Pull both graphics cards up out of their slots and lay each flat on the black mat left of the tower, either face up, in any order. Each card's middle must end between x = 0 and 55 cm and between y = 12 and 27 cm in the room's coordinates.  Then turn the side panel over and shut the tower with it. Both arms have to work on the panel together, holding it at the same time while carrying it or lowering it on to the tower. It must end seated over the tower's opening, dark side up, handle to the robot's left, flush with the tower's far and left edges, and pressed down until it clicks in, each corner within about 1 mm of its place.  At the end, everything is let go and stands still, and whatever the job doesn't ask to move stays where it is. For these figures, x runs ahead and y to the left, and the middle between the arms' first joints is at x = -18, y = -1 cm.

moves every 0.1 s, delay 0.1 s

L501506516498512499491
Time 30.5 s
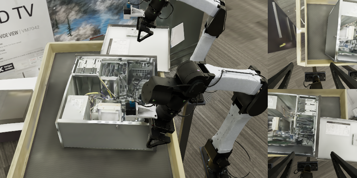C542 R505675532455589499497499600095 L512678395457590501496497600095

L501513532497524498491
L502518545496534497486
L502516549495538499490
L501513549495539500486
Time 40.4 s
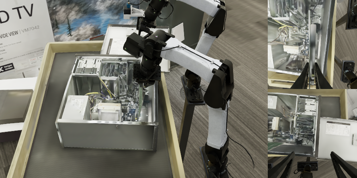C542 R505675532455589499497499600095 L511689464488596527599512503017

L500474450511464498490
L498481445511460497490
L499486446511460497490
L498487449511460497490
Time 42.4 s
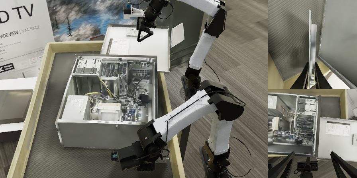C542 R505675532455589499497499600095 L508731409486585550498449586017

L489506501503497505500
L494504497500497502511
L495501494498497502500
L497505486493498502500
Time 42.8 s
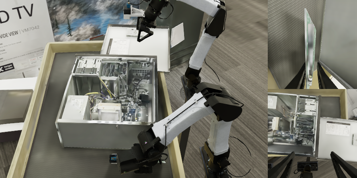C542 R505675532455589499497499600095 L505734410482584552499447585029

L498509479489498501500
L498515476485498501500
L499520477483498501500
L499525479483499501500
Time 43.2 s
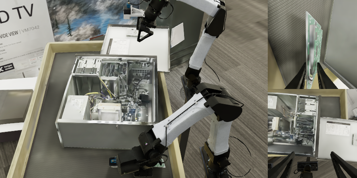C542 R505675532455589499497499600095 L505737405481588543498456590029

L498526479482499502500
L498523481483499501500
L500520483485499499500
L502516485487499498500
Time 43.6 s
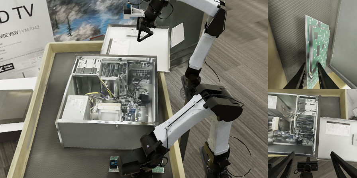C542 R505675532455589499497499600095 L504740403478590538500461592032

L503515485487498497500
L503515485488498497500
L503515485488498497500
L503515485488498497500
L503514485488498497500
L503511489491499498510
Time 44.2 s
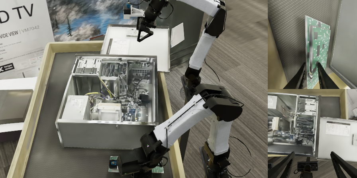C542 R505675532455589499497499600095 L504741403478590537500462592032

L502507492494499499510
L502507493494499498507
L499505492492498500500
L498482493493500501500
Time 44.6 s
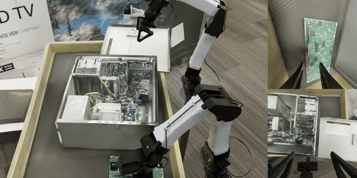C542 R505675532455589499497499600095 L505744401481593532499468595041

L498459495495501502500
L497430497496512506495
L496409499495523511495
L502405502495532513492
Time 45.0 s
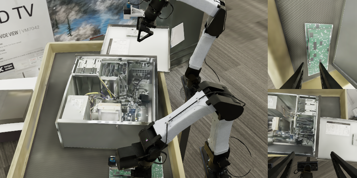C542 R505675532455589499497499600095 L503733400480594528505473596038

L510411505496536510495
L516427516497538507494
L518439525498539506500
L518461542497540504500
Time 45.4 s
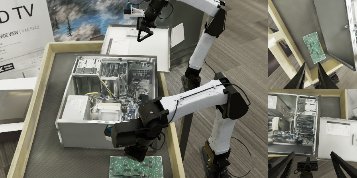C542 R505675532455589499497499600095 L500707400476593528540484590030

L516476556496541502500
L513488564495540502500
L509492562494538503500
L505495557493536504500
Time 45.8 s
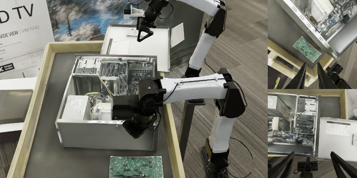C542 R505675532455589499497499600095 L503700418487594532575489565029

L502495555492535505500
L501495555492534506500
L501494555492534506500
L501498549492534506500
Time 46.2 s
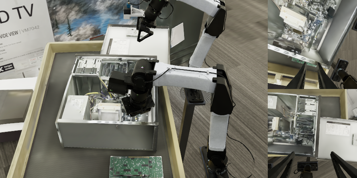C542 R505675532455589499497499600095 L504700439496596529595495530029

L500502543492534506500
L501515529494523504500
L500523519496513503500
L499534508497505502500
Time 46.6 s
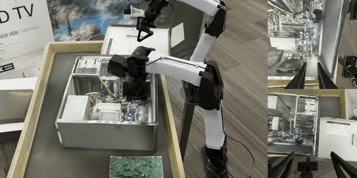C542 R505675532455589499497499600095 L504702454501597523600499499029

L495543503498501502500
L493546501
L491544503501499503500
L489536504502499504500
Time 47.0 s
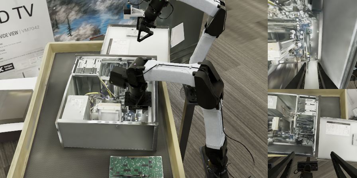C542 R505675532455589499497499600095 L507719454506598518600495495029

L488530505502499505500
L490525504502499505500
L491525504502499504500
L492524503
